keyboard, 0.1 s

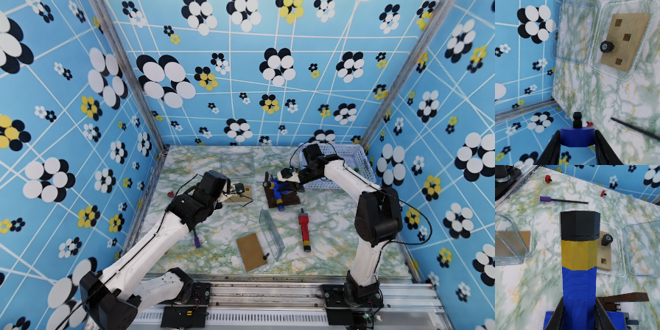R 128 722 481, -83 55 -6, -20 -20 96, 26. L -129 647 425, -4 64 76, 21 75 -63, 29. Camera 896, 0 77 64, 100 0 0

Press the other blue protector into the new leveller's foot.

R> x25 L> d14 r3 w2 e3 j2 x29
